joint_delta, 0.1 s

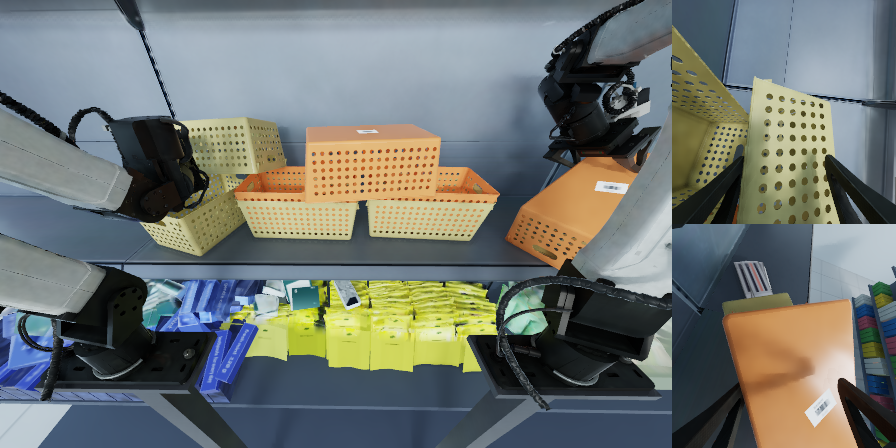R joints -20 99 84 -62 46 48, 298 -544 191, -8 -73 -68, -95 -16 28, 94. L joints -9 66 15 48 -38 -98, 332 364 197, 87 49 -4, -3 12 99, 79. Camera -156 2 351, 83 2 -56, 1 -100 -1

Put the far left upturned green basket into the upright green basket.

R493481485564484481500 L477526516578451521481
